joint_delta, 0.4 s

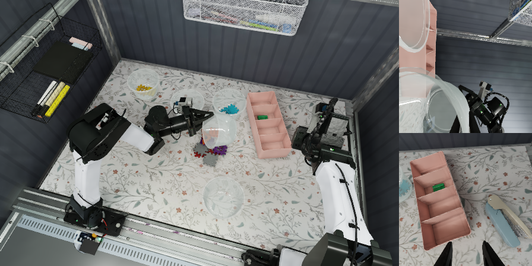R joints -2 77 59 -26 -5 1, 387 -310 192, 71 5 -70, 0 -100 -7, 35. L joints -25 118 48 74 34 -100, 405 5 168, 50 -86 7, 9 13 99, 8. Camera -94 -89 864, 51 14 -85, 25 -97 0

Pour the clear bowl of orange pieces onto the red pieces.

R500500500500500500501 L482469504505508492497
